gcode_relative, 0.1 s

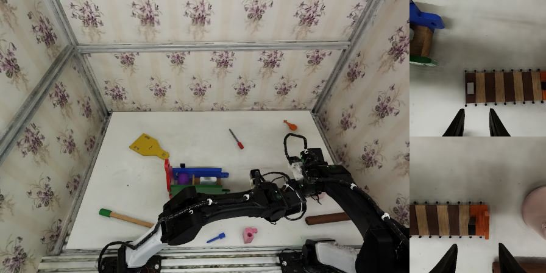R 229 -295 82, 25 4 -97, 14 -99 -1, 48. L 191 -133 94, 54 2 -84, 12 -99 6, 29. Camera -149 59 875, 64 -2 -77, -2 -100 0

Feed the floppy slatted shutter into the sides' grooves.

T1 G91 G1 X0.0 Y0.0 Z0.0 A0.0 B0.0 C0.0 S48.9
T2 G91 G1 X0.6 Y0.4 Z-3.6 A0.3 B0.1 C0.0 S29.1
